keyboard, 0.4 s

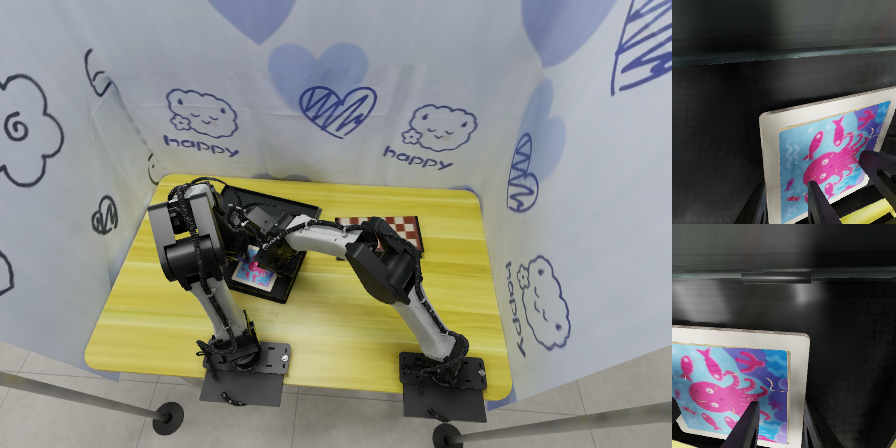R -153 867 423, -26 96 7, 92 27 -30, 30. L -240 856 450, 31 95 -11, 90 -33 -28, 27. Camera 889, 2 83 55, 100 -2 0

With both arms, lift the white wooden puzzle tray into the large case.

R> d7 r2 s5 x1 L> a7 r1 w3
